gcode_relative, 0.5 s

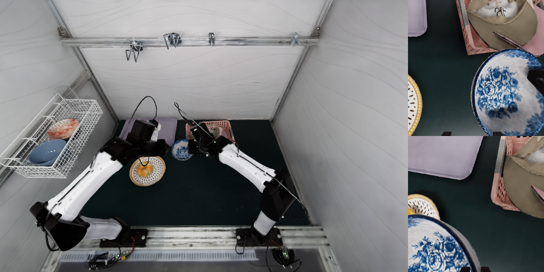R 356 -3 226, 56 41 -72, 27 -91 -31, 7. L 308 120 278, 56 -34 -76, -14 -94 32, 28. Camera -126 -53 883, 64 -1 -77, -1 -100 0

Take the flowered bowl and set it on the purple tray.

T1 G91 G1 X-0.1 Y-0.4 Z-0.2 A0.0 B0.0 C0.0 S0.0
T2 G91 G1 X19.3 Y-7.9 Z-29.5 A0.0 B-1.9 C0.5 S28.6
